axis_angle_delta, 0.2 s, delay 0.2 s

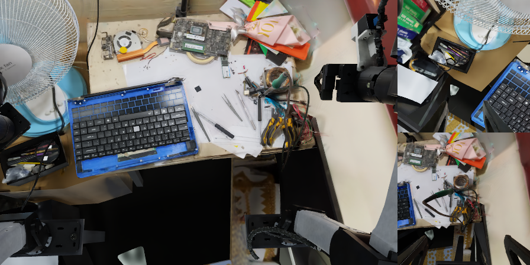R 275 -346 322, 49 2 -87, 2 -100 -2, 93. L 233 352 134, 25 20 -95, 71 -71 4, 44. Camera -5 -8 875, 30 -9 -95, -3 -100 9

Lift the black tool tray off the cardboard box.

left position: -1.0 0.7 -6.5; rotation: -0.09 -0.01 1.00 23.3; gripper: 3.3
